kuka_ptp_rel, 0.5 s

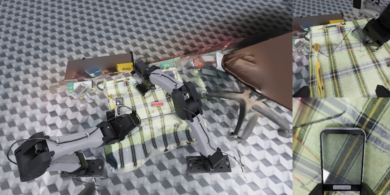R joints 35 140 116 -51 -2 -8, 431 0 18, 18 17 -97, 68 -74 -1, 52. L joints -62 77 39 -17 -47 -46, 255 103 131, 84 0 -55, 0 -100 0, 91. Camera -103 -17 950, 46 0 -89, -3 -100 -2

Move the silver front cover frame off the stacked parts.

R: PTP_REL {A1 0.21, A2 -0.16, A3 -0.20, A4 0.19, A5 0.12, A6 0.34}
R: GRIP(37.2)
L: GRIP(91.2)
